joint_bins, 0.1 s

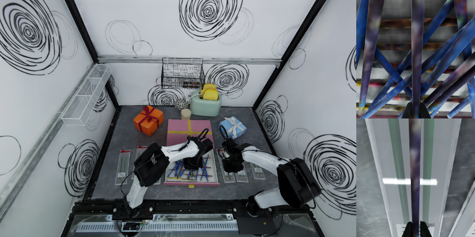R joints 23 85 43 -49 -1 19, 200 -224 25, -1 -1 -100, 5 -100 1, 11. L joints -58 115 86 -63 3 -55, 200 -1 53, -6 1 -100, 0 -100 -1, 6. Camera -117 97 884, 64 -2 -77, -1 -100 2

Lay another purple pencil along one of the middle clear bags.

128 125 134 118 128 128 27 129 126 132 121 128 129 0
